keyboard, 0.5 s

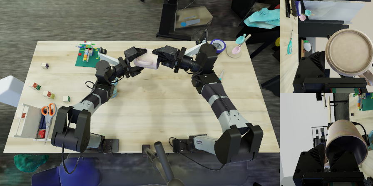R 66 539 393, -90 9 43, 8 100 -5, 8. L 19 588 404, 86 -5 50, -6 -100 1, 93. Camera 863, 0 93 36, 100 0 0

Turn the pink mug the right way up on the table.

R> f2 k1 l1 x8 L> a76 f5 s5
